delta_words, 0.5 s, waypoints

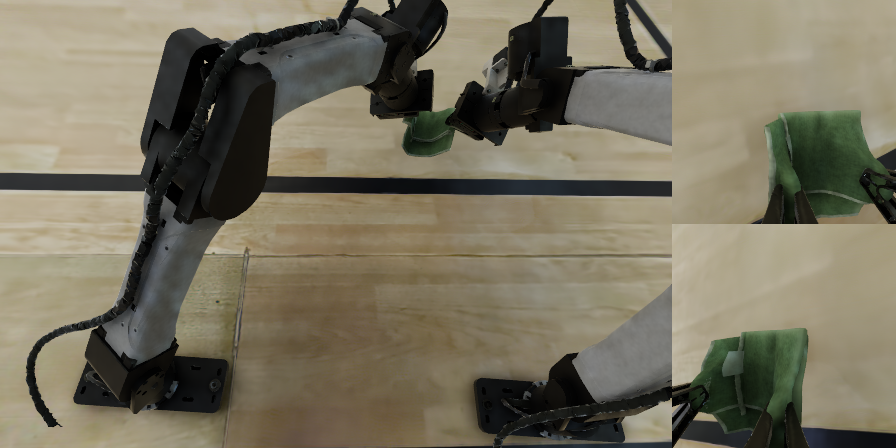R 235 457 472, -28 77 57, 88 45 -17, 9. L 156 451 490, 42 81 42, 91 -35 -22, 9. Camera 562, 4 88 48, 100 -4 0

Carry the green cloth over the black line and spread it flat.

R down 31 away 42 tipnear 1 ccw 2 close 9 L down 35 away 41 tipnear 2 cw 1 tipleft 1 close 9
